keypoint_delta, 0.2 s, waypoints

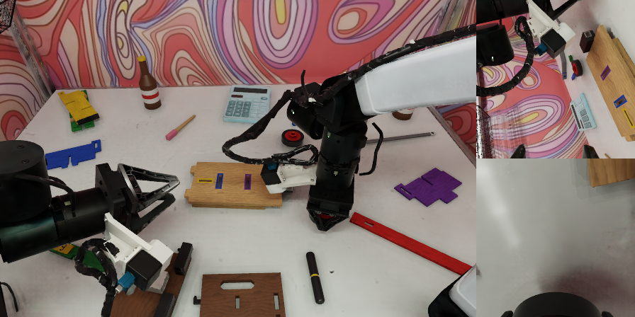R 144 455 346, 0 100 -3, 29 2 96, 53. L -110 333 296, 78 28 57, -34 94 0, 37. Camera 495, -2 68 74, 100 3 0

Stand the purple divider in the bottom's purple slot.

R465494493510502544487499467 L500500500498504500501496500
